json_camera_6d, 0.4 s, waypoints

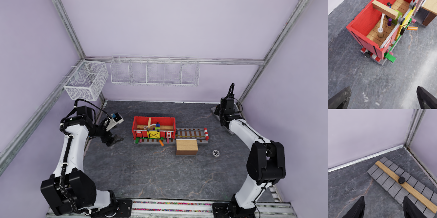R 390 -2 892, 35 -24 91, 90 34 -26, 52. L -245 126 728, 53 22 82, 55 64 -53, 89. Camera 859, 1 -64 -77
{"right": {"position": [0.390, -0.002, 0.892], "rotation": [0.243, -0.911, -0.334, 0.904, 0.337, -0.261], "gripper": 0.052}, "left": {"position": [-0.245, 0.126, 0.728], "rotation": [0.643, -0.734, -0.219, 0.552, 0.642, -0.532], "gripper": 0.089}}

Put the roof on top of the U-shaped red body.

{"right": {"position": [0.470, 0.042, 0.960], "rotation": [0.206, -0.897, -0.390, 0.915, 0.318, -0.249], "gripper": 0.053}, "left": {"position": [-0.244, 0.126, 0.727], "rotation": [0.642, -0.735, -0.218, 0.552, 0.640, -0.534], "gripper": 0.090}}
